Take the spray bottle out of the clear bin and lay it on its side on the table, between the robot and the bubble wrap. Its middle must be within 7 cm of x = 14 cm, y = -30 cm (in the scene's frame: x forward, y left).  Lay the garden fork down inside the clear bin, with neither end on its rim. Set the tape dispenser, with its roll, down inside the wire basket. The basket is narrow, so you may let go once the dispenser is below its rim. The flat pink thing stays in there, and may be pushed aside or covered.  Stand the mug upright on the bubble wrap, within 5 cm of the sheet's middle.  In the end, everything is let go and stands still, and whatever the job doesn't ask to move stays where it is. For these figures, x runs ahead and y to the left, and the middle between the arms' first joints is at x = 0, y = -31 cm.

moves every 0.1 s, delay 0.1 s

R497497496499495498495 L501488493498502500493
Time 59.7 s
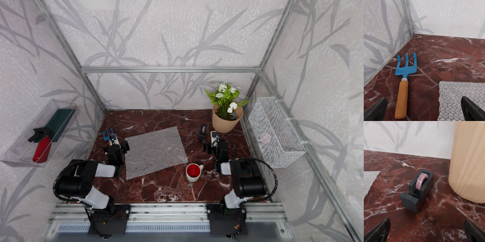C551 R548714381482535592598497520096 L395714373460530587592511538095

R493494493498491496495 L501476486496504500493
R489491490497487495493 L501462481496504499489
R488489490498486494495 L501461478495504500493
R487491490497486494500 L499470478491504500500
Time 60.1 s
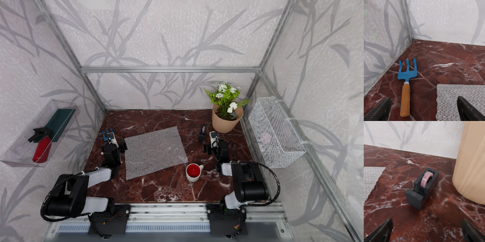C551 R546713378476538589596494529087 L396701369464528589593508535082

R489494493497489495500 L499486484489503501500
R489494493497489495500 L499486482489503501493
R489493492497487495500 L500483479488503501493
R487492490496486494500 L499472474489504501500
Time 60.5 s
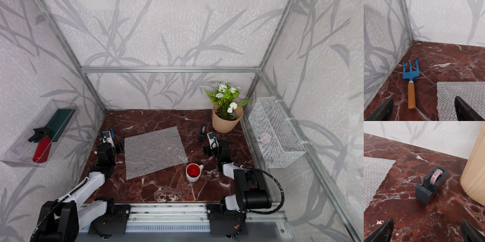C551 R543713375468544584591491539087 L396695363467535587594510532076

R489491492498488495500 L499473480493503501500
R488492491497488495491 L499476479492503501492
R486494488496486495491 L500481476489503501492
R484493487496485494500 L499472473489504501500
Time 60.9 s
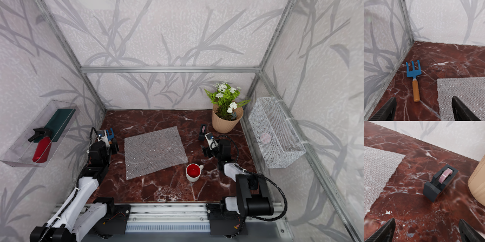C551 R540712372462549578586488549079 L396685357469540586595512529068

R487492490498487496500 L499474478493503500500
R486493489497487496500 L499474478493503500495
R484494487496486495500 L500478476490504501495
R482491485496484494500 L499469473490504501500
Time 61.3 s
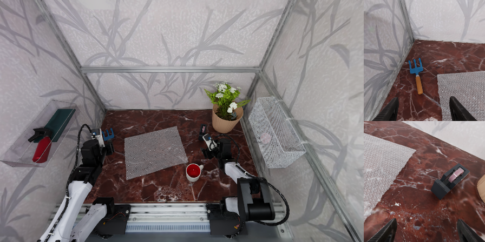C551 R538712369457554573580486558079 L396676352471543585596512526065

R484490489498486496500 L499473478494503501500
R484492486496485495491 L497473479492504500500
R484494483495483494491 L495475480487505500500
R484493484495484495500 L494473482488505500500
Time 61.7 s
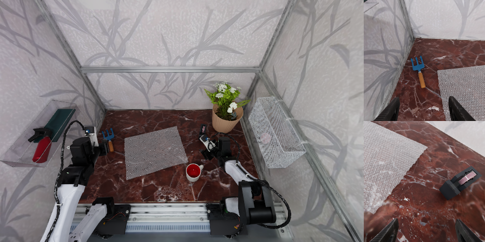C551 R534711365451560563570484569070 L394664345473549583596513523063

R484493483495484495495 L496470484490506500500
R484495481494484495495 L497475482489507500500
R484496480494484495500 L496469480489507500500
R488496484495487496500 L499477485493506500500
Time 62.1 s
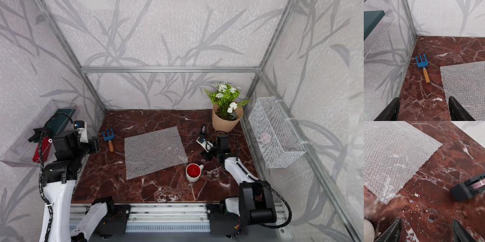C551 R530710361448566554559483579065 L390652342475555579597515521063

R488499484494487496500 L500477484493507500500
R487500483493486496500 L499479483491507499500
R484501482491484495500 L495465481492507499500
R487502484492488497500 L500474486495507500500
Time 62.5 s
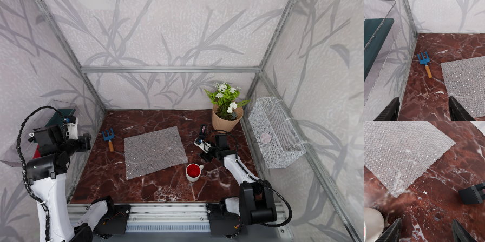C551 R528711357446572544549484586065 L387641338476559577597516518063

R488501482492487496491 L498481485494508499500
R488499479492485495491 L493485484492509499500
R487497481493485495500 L488477483495507500500
R487497481493484494495 L485479486498510502500
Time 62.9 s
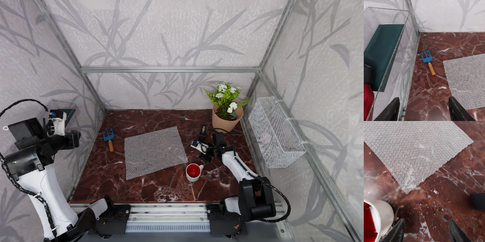C551 R525711354446576535539486591057 L382634335477563575597516516063

R489499478491484492495 L483489487498512502500
R491500480491486491500 L482491489499512502500
R492500479492486491500 L481494494501513504500
R493500477491485490500 L479496497503514505500
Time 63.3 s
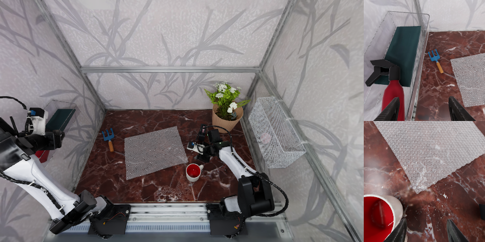C551 R521710350447581523524488596052 L371630331477564574597518514063

R494500478491486491500 L478497497504513505500
R494499479491486491492 L479497500505512505500
R495500479492487492492 L483498502505512504500
R495500479492488493495 L486497502505510504500
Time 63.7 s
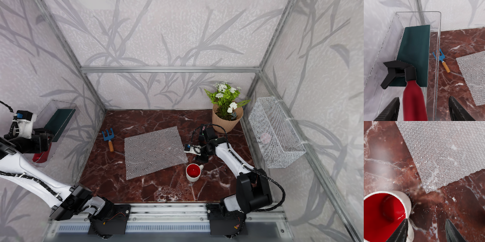C551 R518710345451587510508492599045 L360631329480562576597521508063

R496500481493490494500 L488496502505509504500
R499499486494493496500 L495495502504507503500
R499498488494494496500 L497495502504506502500
R499498489495495496500 L498495502503505502500
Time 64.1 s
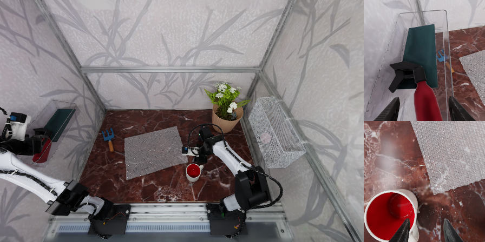C551 R517710343454589504500495600044 L355631329483560578597523504063

R498498489495494496500 L496497501503504501500
R498498488495495497500 L495498501503504501500
R498498489494495497500 L494499501503504500500
R498498489495495497500 L495498501503504500500
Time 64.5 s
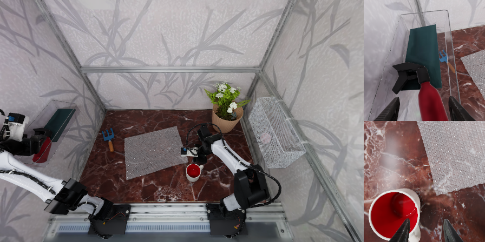C551 R516710341456590501495497600044 L353632329483559579597525502063

R499497491496497499500 L498498501502503501500
R499496492497499501500 L503496501502502502500
R500496493497500501500 L506495500
R500496493497500501500 L505495500
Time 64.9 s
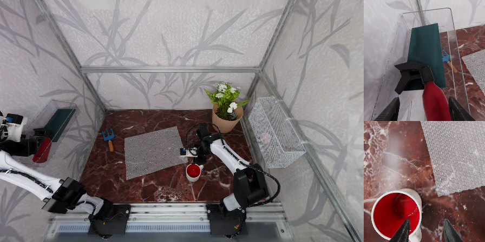C551 R515709341457590500494497600044 L351633329484559579597525502063

R500497492497499501500 L506495500
R500497492497499501500 L506494500
R500497492497499501500 L506494500
R500497492497500501500 L506494500
R500496492497499501500 L506494500
R500497492497500501500 L506494500
R499497493497500501500 L506495500
R499496493497500501500 L505496501
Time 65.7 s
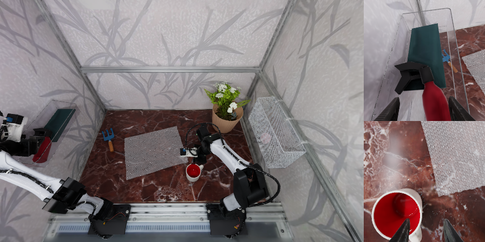C551 R515709341457590499493497600044 L352632329483559579597526501063

R499496493497500501500 L503498501
R500496493497500501500
R500496493497500501500
R500496494
R499496494 L499509501496500498500
R499496494 L497518501492500496500
R499496494 L497522499490498497500
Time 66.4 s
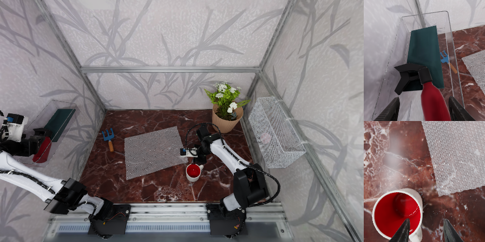C551 R515710340457590499493498600044 L352631329483558579596527501063

R499496494 L497525497488497496500
R499496494 L496525495488495497500
R499496495 L497519494489495500500
R499496496 L492520496489495499500
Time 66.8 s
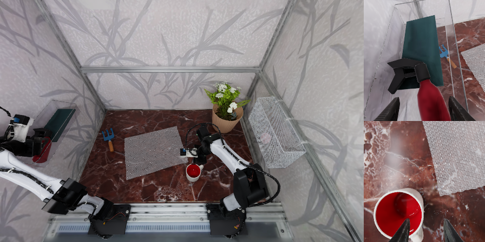C551 R516710340457590498493499600044 L352638329484566574597524499063

R499496496 L487517497490496500500
R496507495498499502500 L484516498491496500500
R493518493498499503500 L482517499491496500500
R494530493498499502500 L483517500491496500500
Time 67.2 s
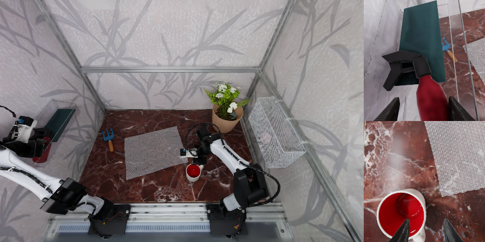C551 R515710339456590497493500600044 L350641329483571569597525499063

R495537494497499501500 L483517499491496501500
R496534499 L485518498491496500500
R496533502 L485520498491495500500
R497528502 L486520498491495499500
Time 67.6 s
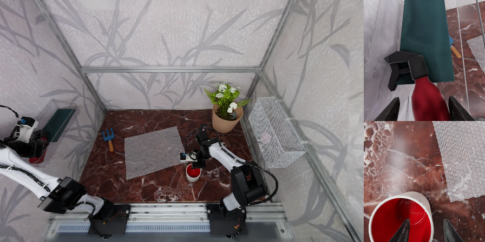C551 R515719337455589494492503600044 L348644329481574565597526499063

R497525502 L487519498491496499500
R499515504502500500500 L493509497495496500500
R502507506503500499500 L498502496497497500500
R502504504502500498460 L499500497498498500460
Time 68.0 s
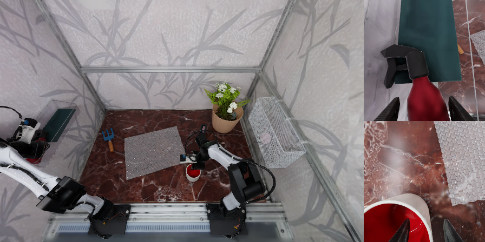C551 R514723337455589495492501600044 L347647329480577561596526499063

R503504503501500498460 L499499497498498500460
R502504502501500498479 L499500497498498500460
R503504502501500498492 L499499497499498500460
R503504502501500498492 L499499497499498500460
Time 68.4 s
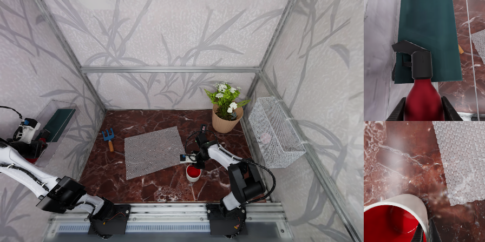C551 R514723338455589496492501600008 L347647329480577561596526499044

R503504502501500498492 L499499497
R500493504503500500492 L501492501501499499490
R498482506504500501492 L503485505503500499490
R497471506505500502492 L505472511507501501490
R497461507505500502492 L506465515511502502490
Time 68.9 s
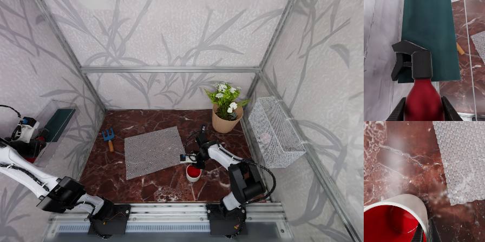C551 R514721338454589496492500600008 L347642329477574563596530500044

R497459506504500502492 L510460518514503502490
R499463502 L513457518516504502490
R501481497499500499492 L513466513513503500490
R503495494498500498492 L510477509510503498490
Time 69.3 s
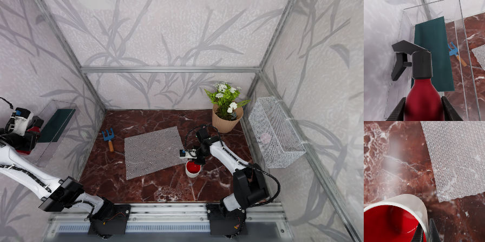C551 R513710340453588500492496600008 L350628334475562574593537500044

R504503495497500498492 L507487506506502497490
R504505497498500497492 L504492505505501496490
R504507498498500497492 L503493504504500497490
R504509498498500497492 L503493504504500497490
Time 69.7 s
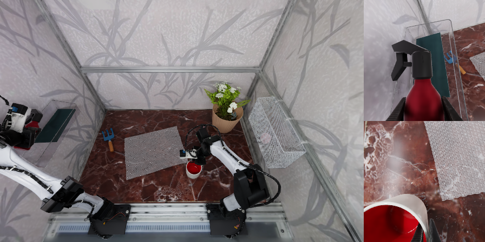C551 R514711338454589497492499600008 L353624335477558578593537500044

R504509499499500497492 L500495501502499499490
R503508499 L497497498500497500490
R502508499 L496499497499497500490
R502507499 L497499498
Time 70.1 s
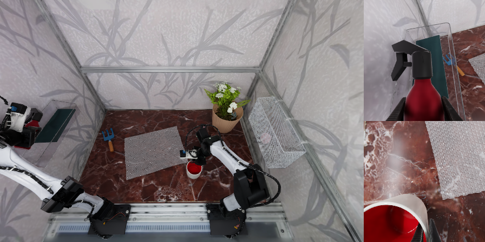C551 R514711338455589498492499600008 L353624335477557579593536501044

R502507499 L497500498
R502507499 L497501499
R502507499 L496501499
R502507499 L496501499
R501506500 L496501499
